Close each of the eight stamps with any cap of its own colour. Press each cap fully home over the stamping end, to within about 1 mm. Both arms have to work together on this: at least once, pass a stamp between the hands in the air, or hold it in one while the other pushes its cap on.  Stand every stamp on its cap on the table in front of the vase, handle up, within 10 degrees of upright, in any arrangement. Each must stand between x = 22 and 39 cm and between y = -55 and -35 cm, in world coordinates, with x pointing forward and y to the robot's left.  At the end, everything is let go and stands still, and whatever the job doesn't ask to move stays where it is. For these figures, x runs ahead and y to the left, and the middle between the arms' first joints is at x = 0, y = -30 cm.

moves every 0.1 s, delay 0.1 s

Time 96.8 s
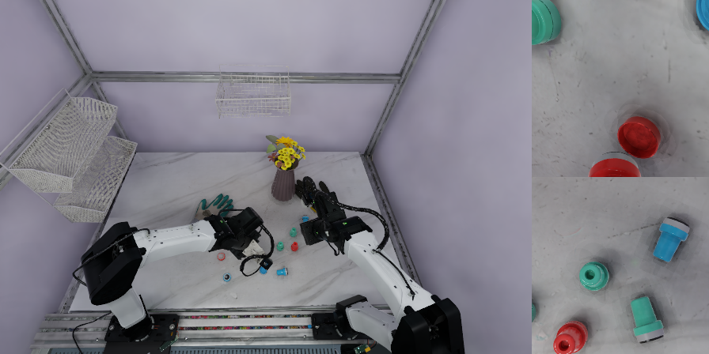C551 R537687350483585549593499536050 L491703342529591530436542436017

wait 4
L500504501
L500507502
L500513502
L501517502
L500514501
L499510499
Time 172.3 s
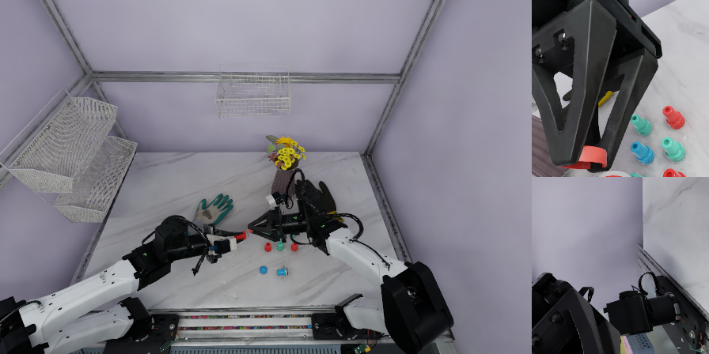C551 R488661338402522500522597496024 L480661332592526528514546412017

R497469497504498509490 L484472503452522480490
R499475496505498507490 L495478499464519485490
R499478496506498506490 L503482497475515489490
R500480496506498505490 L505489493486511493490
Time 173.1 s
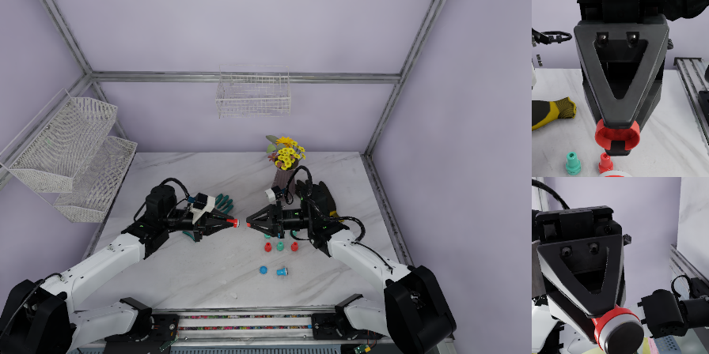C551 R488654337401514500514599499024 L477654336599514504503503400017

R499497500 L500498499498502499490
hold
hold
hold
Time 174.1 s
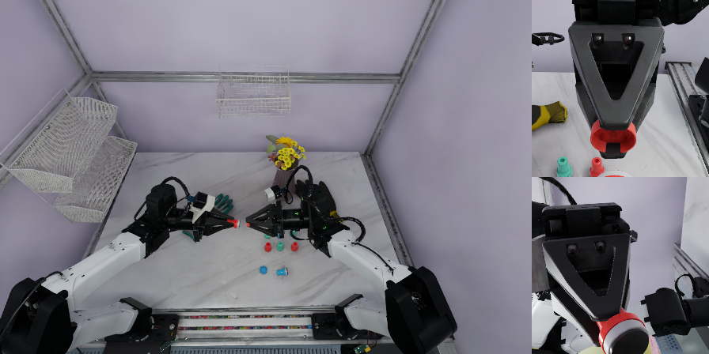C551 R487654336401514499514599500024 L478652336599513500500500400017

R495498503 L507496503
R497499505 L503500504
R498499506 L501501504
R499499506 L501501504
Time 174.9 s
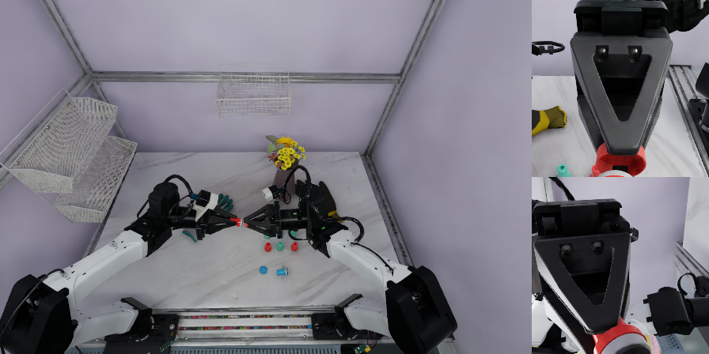C551 R486653336401513499513599500024 L480652336599513501501500400017

R500501502
hold
hold
hold
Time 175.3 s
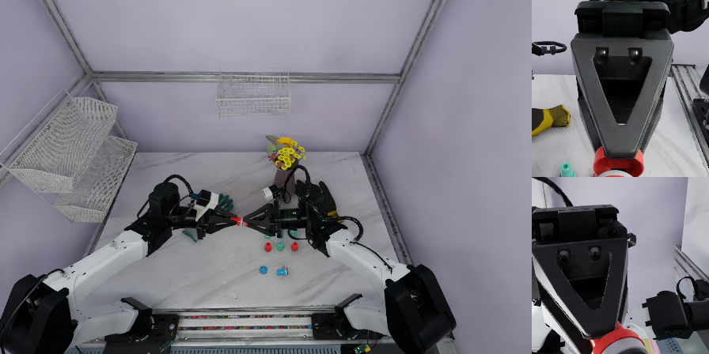C551 R486653337401514500514599500024 L480652337599513502502501400017

R499500500 L501499500
R498501500 L502498500
R498502500 L502497499
R497502499 L502498499
R497503499 L501498500
R496503499 L501498500
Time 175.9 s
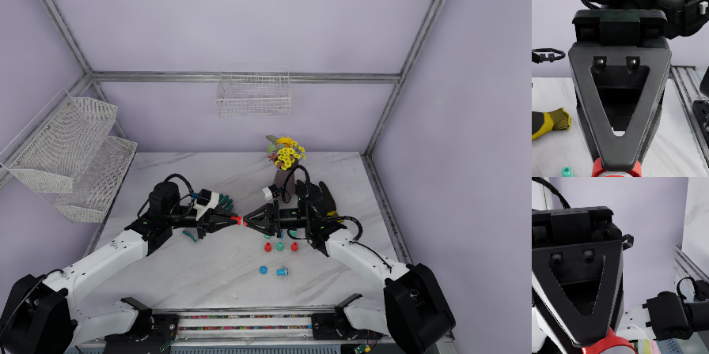C551 R485653337401514500514599500024 L480650337599513502502502400017

R497504499 L501498500
R497505498 L501499499
R497505498 L501499499
R497506498 L502499499
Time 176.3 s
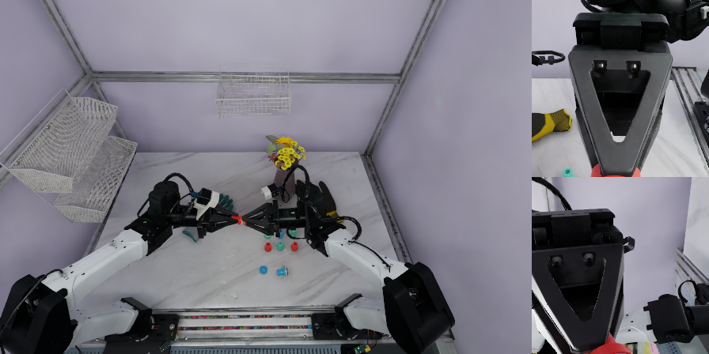C551 R485653337401513500513599501024 L480650337599513502502502400017

R497506497498499500490 L502499499499500499490
R497506497498499502490 L502500499499501497490
R497505496499499504490 L502500498500501494490
R497506495499499506490 L503503497501502492490
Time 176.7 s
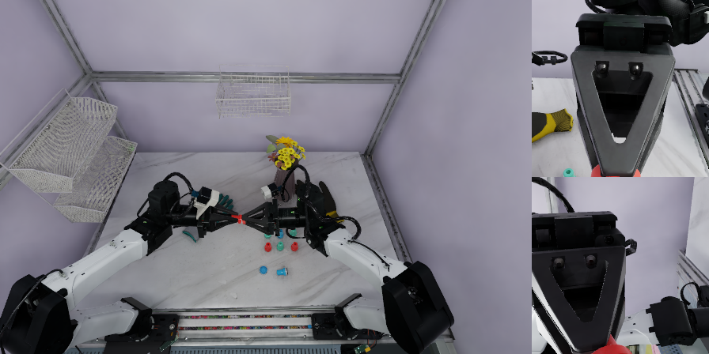C551 R485652338401511502511599502024 L480649338599511504503501400017

R497508495498498508490 L504505496500502490490
R496506494498498510490 L504504496501502489490
R495502493499497511490 L504501495502503488490
R495498492501497512490 L504498493503503487490
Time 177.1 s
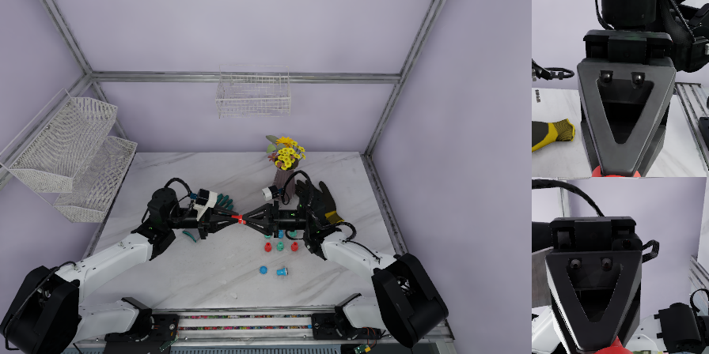C551 R485655339400503503503600499024 L481652339600503505505498400017

R495496491501497512490 L504497493503503488490
R496496489501497511490 L503498491503503489490
R496496488501496508490 L503499491502503492490
R496497488501497506490 L503500490501503493490
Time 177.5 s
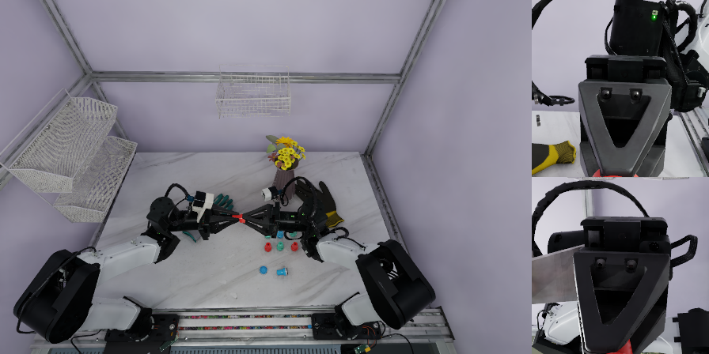C551 R484654340400493502493600500024 L481652339600492504504501400017

R496499489500497503490 L504502491500503497490
R496503489499497500490 L504505492498502501490
R498506491498498499490 L502507493497502502490
R500507491498498498490 L499508493496502503490
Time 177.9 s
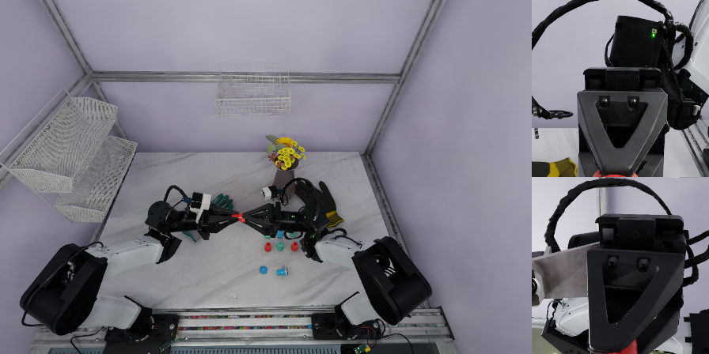C551 R484652339401490502490599502024 L481650339599488503504504400017

R500507491498498498490 L500508493497502502490
R500507492498498498490 L500508494497502502490
R500507493498498498490 L500508494497501502490
R500507493498498498490 L500508494497501502490
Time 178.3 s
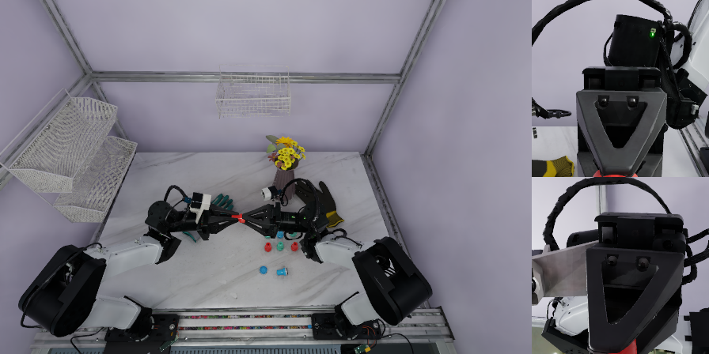C551 R484652339401490501490599502024 L481650338599489503503503400017

R500507493498498498490 L500508495498501502490
R500507493498498498490 L500508495497501502490
R501505494 L500506496
R501503496 L500504497
R501501498 L500502499
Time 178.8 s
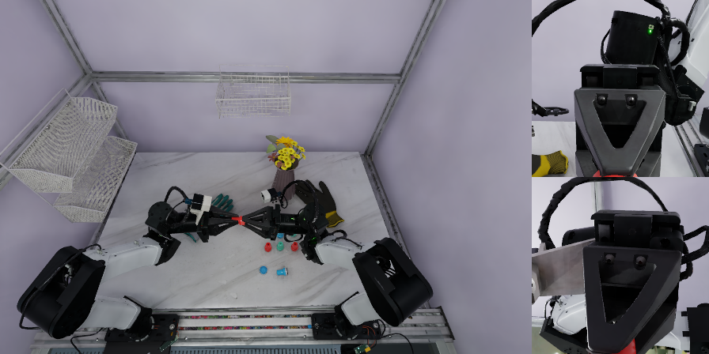C551 R484653337400491500491600499024 L481651337600490502502501400017

L500502500
hold
hold
hold
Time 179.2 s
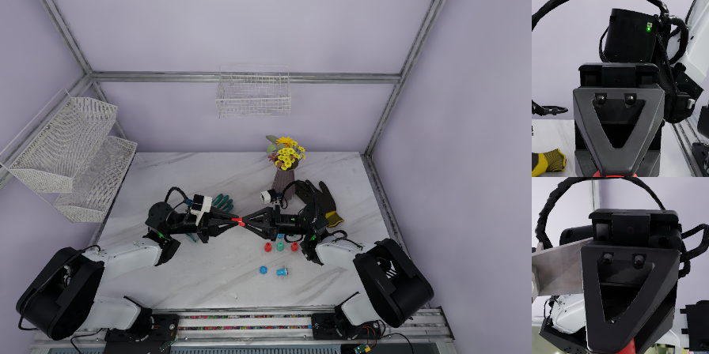C551 R484654337400492500492600499024 L481652337600491502502500400017

hold
R501499500501500501517 L499500501
R501499500501500501517 L498500501
R501499500501500501514 L496500501
R501499501 L495500500
R511500502 L490499500
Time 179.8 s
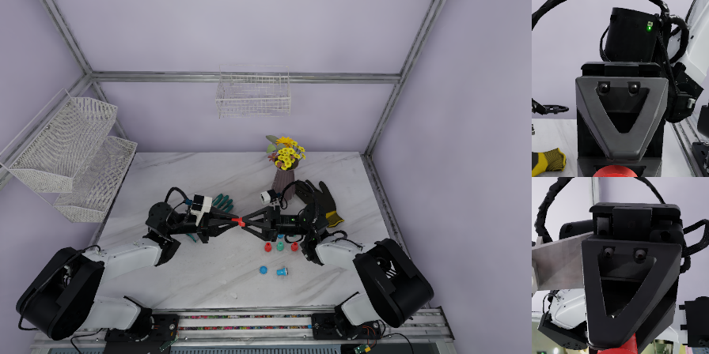C551 R484654336400491499491600500040 L481652336600491502502500400017

R520502503 L486497499
R522506514503508496500 L487495500
R519506524507515493500 L491495499
R510513532513521485500 L496496498
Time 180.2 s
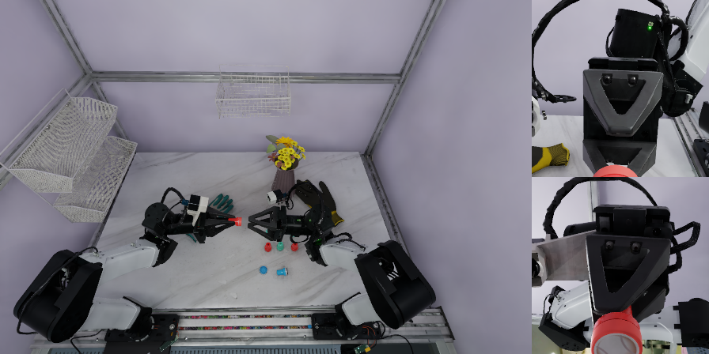C551 R490655338400493503493600504040 L478653337600491503503500400017

R505525541516527478500 L496496498
R505537545518528468500 L497505506501501503490
R509545543520528459500 L498513513501500508490
R517551529521522450500 L504520519500499514490
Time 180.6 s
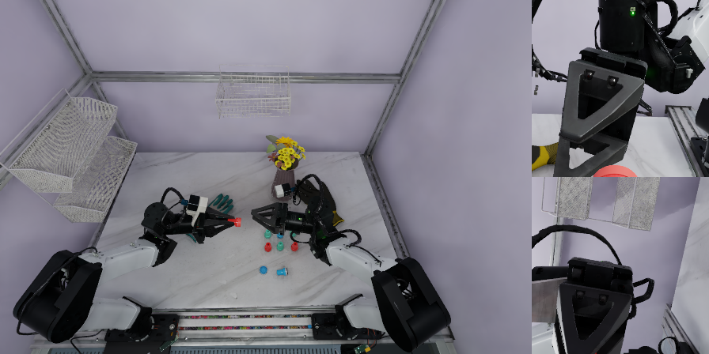C551 R491660348404511527518596522040 L477654337600494502502500400017

R525555518521517444500 L510523522499499518490
R537556506519509440500 L514528522498499522490
R545555497517503437500 L516534522496498525490
R555550487514496436500 L519544523494497532490
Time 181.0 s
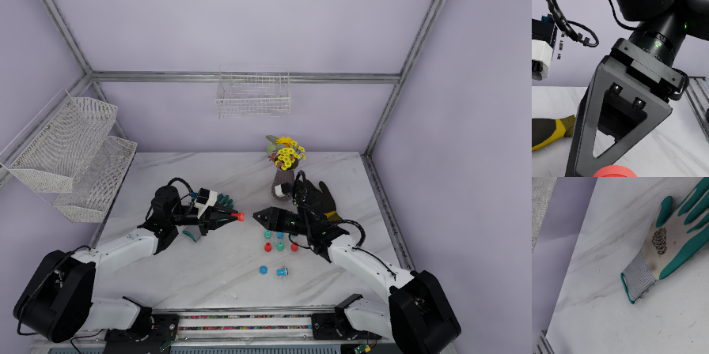C551 R497673351424548544564568536040 L481657345599510504503502400017

R560544478512490435500 L520552525493495538490
R561536475508487442500 L522559529492494548490
R559529475505486448500 L523564531492493555490
R550521480502488460500 L521569532491493560490
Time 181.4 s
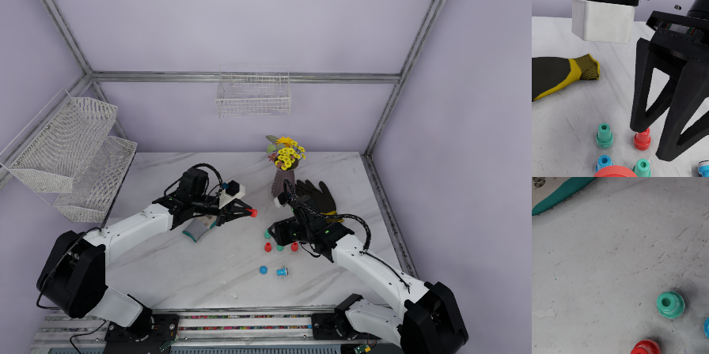C551 R511684345453576545584522550040 L493668355588546506507500400017

R540513484501490469500 L515573529491492563490
R526505490500494480500 L506572525491491560490
R516500495501497488500 L500568522491492556490
R509496499501499493500 L492557516492493546490
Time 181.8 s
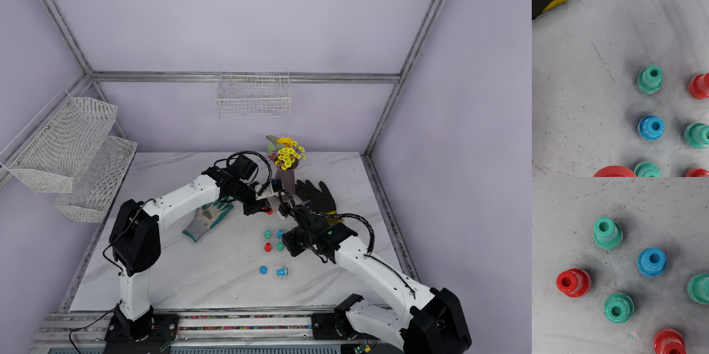C551 R520689341468585542582502557040 L505686367552585507512500401017

R506495500501500496500 L488547511493494537490
R504495501 L482537501493495527490
R504494501 L484528498494496519490
R503495501 L485519495495496513490
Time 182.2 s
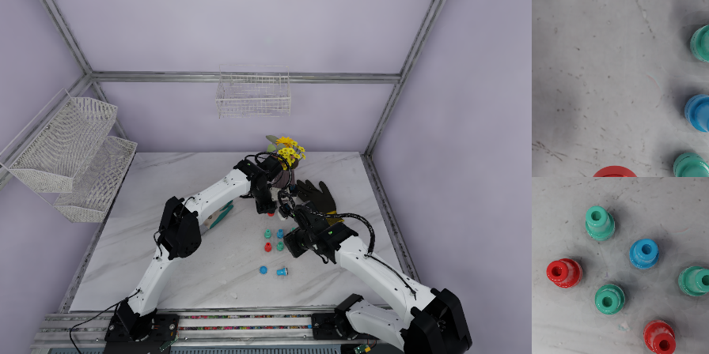C551 R521688341470586542581499558040 L505697372526596505515501401017

R502497500 L490512496496497508490
L494509496497498505490
L497508497497499504490
L498508497497499503490
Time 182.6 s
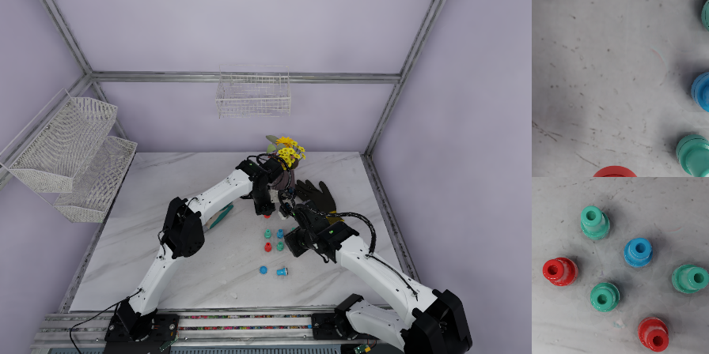C551 R521688341472586542582498558040 L503698371521598504516501401017

L498508497497499503490
L498509497497499503490
L498506498
L499502499
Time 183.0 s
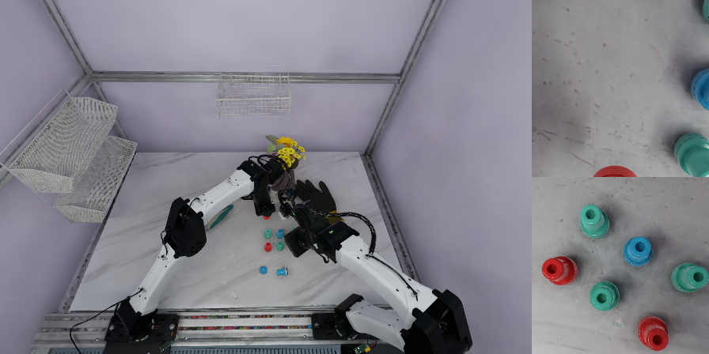C551 R521688341472586542582498558040 L503700371519598502517499401017

hold
hold
L501498501
L501498501
L501498501
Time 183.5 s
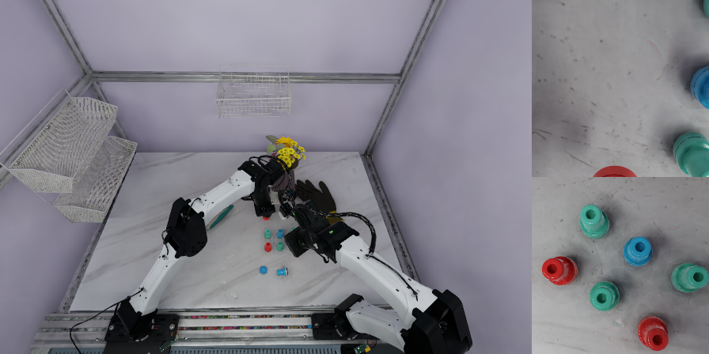C551 R521688341472586542582498558040 L503700370518598502517499402017

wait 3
R511496504500504500500 L500508500
R523493508500508500500 L500515500
R545489514500518500500 L500523500
R561487517499526500500 L501524501
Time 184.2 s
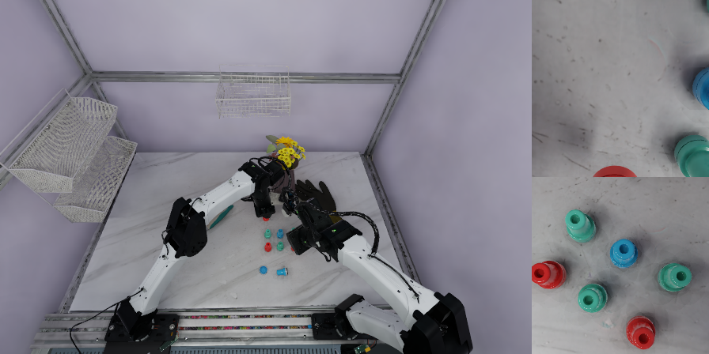C551 R527685344475585547587498550040 L502705370517599500517497402017

R569486516498531499500 L504518504503500497490
R570486515497533499500 L505512506504500496490
R562490511496528500500 L506506506504500496490
R555494509496524500500 L506501506504500496490
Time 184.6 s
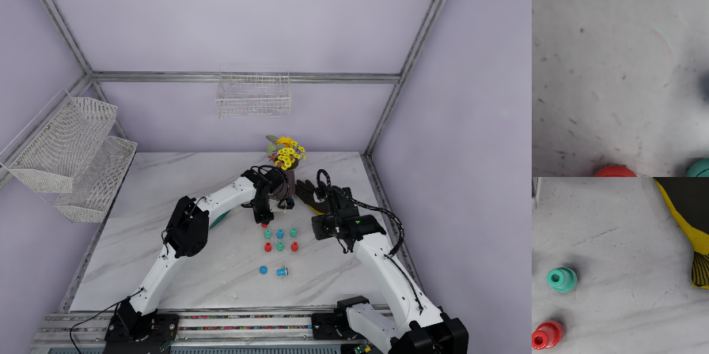C551 R550678352492583555599498517040 L502711369517599500517497402017

R539500505495516500500 L504503504503500497490
R526503502495510500500 L502505502502500498490
R514504499495505500500 L501506502
R507505498496502500500 L501508501
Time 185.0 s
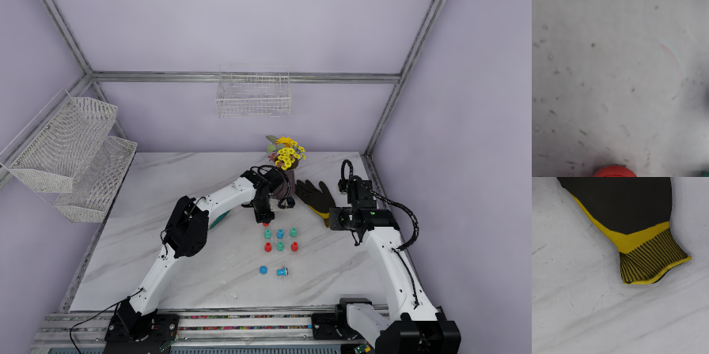C551 R560676354500584554600499502040 L503711370518598501517498402017

R503506497496501500500 L501508501
R503506497496501500500 L500509501
R503506497497501500500 L500505501501500499514
R503506498497501500500 L500502500501500499512
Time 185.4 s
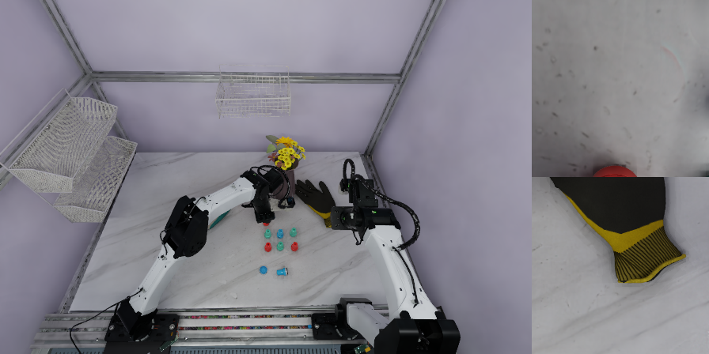C551 R561676354501585553600499501040 L503712370519598502517499402017

R502505498 L500500500501500500510
R501505498 L500496501
R501503498 L501483501
R500502499 L501470501
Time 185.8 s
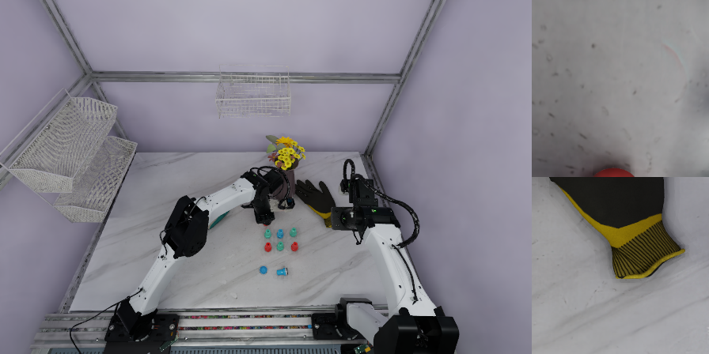C551 R561677354501586551600499500040 L503712370518598502517499402028

L502464485501500500522
L501467467500501503522
L502475442500501507512
L506472431503502508500
